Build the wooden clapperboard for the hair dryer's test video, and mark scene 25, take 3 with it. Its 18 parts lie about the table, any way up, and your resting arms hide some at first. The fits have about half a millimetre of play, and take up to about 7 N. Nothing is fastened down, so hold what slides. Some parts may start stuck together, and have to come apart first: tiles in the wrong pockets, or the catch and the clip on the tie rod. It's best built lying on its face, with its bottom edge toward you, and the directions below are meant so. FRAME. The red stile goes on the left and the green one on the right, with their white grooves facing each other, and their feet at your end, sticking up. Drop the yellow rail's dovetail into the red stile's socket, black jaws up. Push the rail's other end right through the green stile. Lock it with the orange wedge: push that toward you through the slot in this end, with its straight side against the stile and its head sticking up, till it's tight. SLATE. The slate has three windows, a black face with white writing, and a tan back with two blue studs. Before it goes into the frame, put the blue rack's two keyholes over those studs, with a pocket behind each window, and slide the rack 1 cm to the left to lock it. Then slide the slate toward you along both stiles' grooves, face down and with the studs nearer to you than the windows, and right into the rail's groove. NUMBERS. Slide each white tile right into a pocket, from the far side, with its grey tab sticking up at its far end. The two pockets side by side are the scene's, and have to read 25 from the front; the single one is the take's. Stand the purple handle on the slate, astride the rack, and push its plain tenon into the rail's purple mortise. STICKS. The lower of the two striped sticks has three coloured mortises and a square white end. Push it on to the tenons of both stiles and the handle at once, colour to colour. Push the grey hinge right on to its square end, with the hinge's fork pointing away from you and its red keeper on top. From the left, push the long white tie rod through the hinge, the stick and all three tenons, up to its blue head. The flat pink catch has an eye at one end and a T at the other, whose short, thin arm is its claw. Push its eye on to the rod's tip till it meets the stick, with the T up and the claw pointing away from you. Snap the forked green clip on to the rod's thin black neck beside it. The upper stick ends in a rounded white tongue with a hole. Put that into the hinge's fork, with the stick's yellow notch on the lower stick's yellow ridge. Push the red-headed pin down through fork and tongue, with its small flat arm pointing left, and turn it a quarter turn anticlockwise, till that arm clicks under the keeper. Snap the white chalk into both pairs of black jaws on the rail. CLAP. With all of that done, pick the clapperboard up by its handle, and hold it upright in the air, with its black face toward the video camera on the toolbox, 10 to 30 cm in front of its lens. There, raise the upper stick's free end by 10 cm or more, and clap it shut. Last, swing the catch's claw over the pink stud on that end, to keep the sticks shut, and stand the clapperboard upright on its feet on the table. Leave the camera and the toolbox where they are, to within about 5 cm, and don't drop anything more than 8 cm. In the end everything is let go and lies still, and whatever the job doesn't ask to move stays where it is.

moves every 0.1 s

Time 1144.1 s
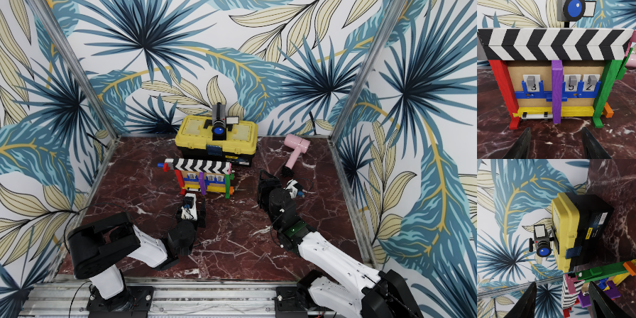C552 R525668358478521595500598478050 L467695351511513599599499489050

hold
hold
hold
hold
hold
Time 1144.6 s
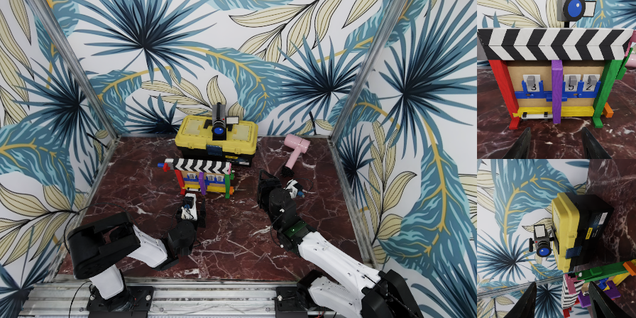C552 R525668358478521595500598478050 L467695351511513599599499489050

hold
hold
hold
hold
hold
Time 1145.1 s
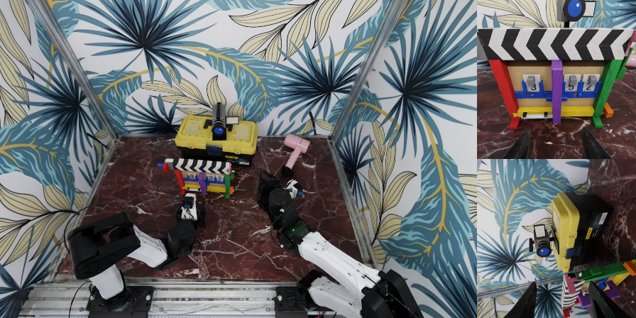C552 R525668358478521595500598478050 L467695351511513599599499489050

done
